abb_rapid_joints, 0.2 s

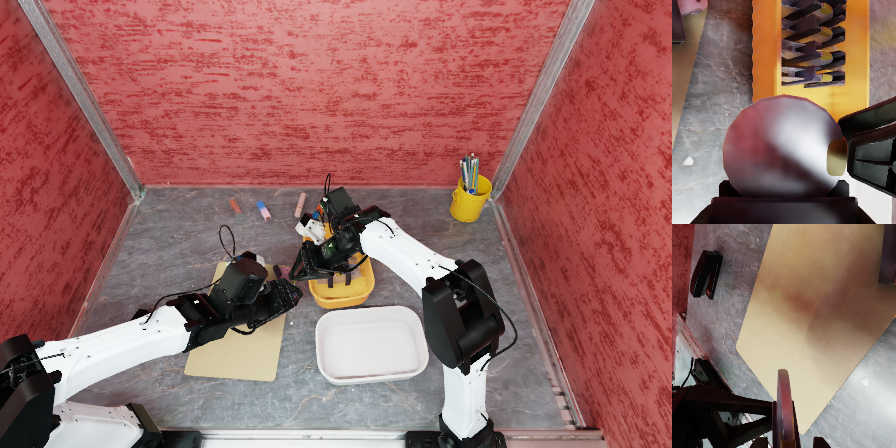R joints 31 110 90 -47 -42 19, 318 19 165, -9 71 -70, 33 -64 -70, 18. L joints -44 78 45 -11 0 -63, 272 42 139, 52 -50 -69, 12 -76 64, 58. Camera -128 -62 888, 63 0 -77, 0 -100 0
T_ROB_R: MoveAbsJ [31.5,110.4,90.3,-46.6,-41.7,19.4], vmax, fine, tool0;
T_ROB_R: g_MoveTo 18.2;
T_ROB_L: MoveAbsJ [-43.8,78.2,45.4,-10.7,0.0,-63.1], vmax, fine, tool0;
T_ROB_L: g_MoveTo 58.2;

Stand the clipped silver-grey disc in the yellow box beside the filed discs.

T_ROB_R: MoveAbsJ [31.9,110.3,90.1,-46.7,-41.5,19.9], vmax, fine, tool0;
T_ROB_R: g_MoveTo 17.5;
T_ROB_L: MoveAbsJ [-43.8,77.9,45.6,-9.4,0.3,-63.4], vmax, fine, tool0;
T_ROB_L: g_MoveTo 17.4;
